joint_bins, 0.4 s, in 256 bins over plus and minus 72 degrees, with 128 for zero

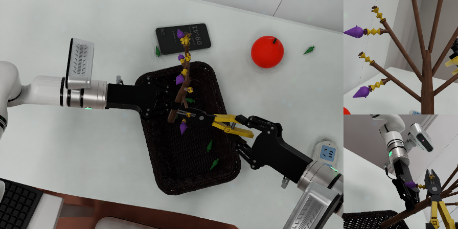R joints 87 66 -62 112 93 84 132, 321 -82 294, 41 84 -36, 78 -13 61, 30. L joints -26 -107 -93 -46 -113 81 277, 364 48 221, 20 -96 -17, -95 -24 20, 15. Camera 145 -1 1005, 24 6 -97, 24 -97 0

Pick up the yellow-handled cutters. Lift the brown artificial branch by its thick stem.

123 128 127 124 125 131 125 190 128 128 128 129 128 129 129 0
